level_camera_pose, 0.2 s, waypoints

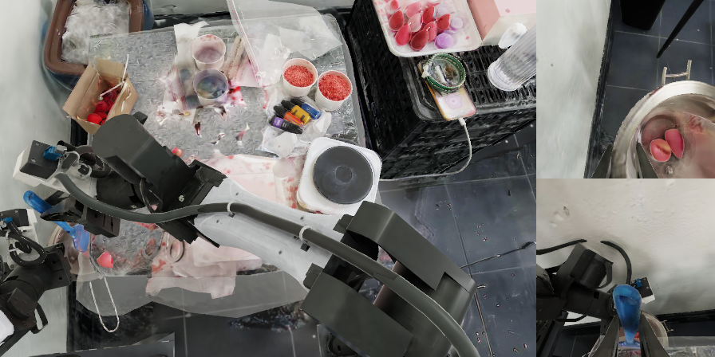R -267 520 109, -94 31 -15, -9 22 97, 16. L -358 727 75, -11 82 57, 97 -3 23, 18. Camera 682, 5 96 29, 100 -5 0
R433630277406531485491522597016 L411682269489582557597497523018

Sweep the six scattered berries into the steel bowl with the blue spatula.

R438617277405528489495519598000 L411682269489582556597497523001
